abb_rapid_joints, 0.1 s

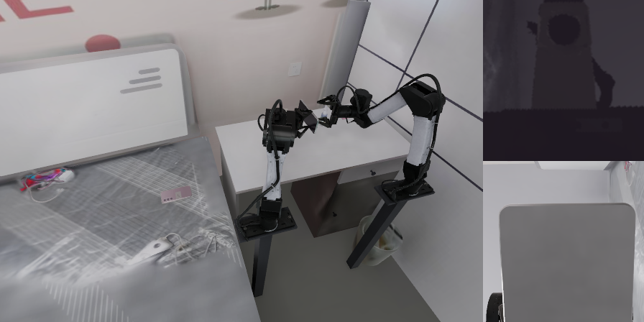R joints 16 108 49 58 -59 90, 385 -50 375, 27 96 -1, -2 0 -100, 92. L joints -23 102 42 59 52 -90, 341 18 373, 27 -96 -1, 2 -1 100, 75. Camera -480 538 1061, 68 -18 -71, -26 -97 0
T_ROB_R: MoveAbsJ [15.8,108.1,49.1,57.6,-58.5,89.9], vmax, fine, tool0;
T_ROB_R: g_MoveTo 91.8;
T_ROB_L: MoveAbsJ [-23.4,102.5,41.7,59.3,51.5,-90.2], vmax, fine, tool0;
T_ROB_L: g_MoveTo 75.5;

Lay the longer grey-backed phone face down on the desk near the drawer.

T_ROB_R: MoveAbsJ [16.8,109.0,49.7,57.9,-57.4,89.9], vmax, fine, tool0;
T_ROB_L: MoveAbsJ [-23.4,102.5,41.7,59.2,51.5,-90.2], vmax, fine, tool0;
T_ROB_L: g_MoveTo 34.2;
